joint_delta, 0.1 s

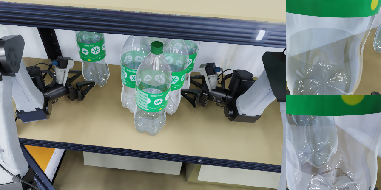R joints 2 137 60 64 -63 -12, 467 -100 47, 40 91 -10, 91 -40 1, 78. L joints 19 132 46 75 60 6, 453 273 48, 74 -66 -10, -66 -75 5, 86. Camera -93 26 549, 70 4 -72, 9 -100 3

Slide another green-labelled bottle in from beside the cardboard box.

R474489481510466507499 L478507519486465519499
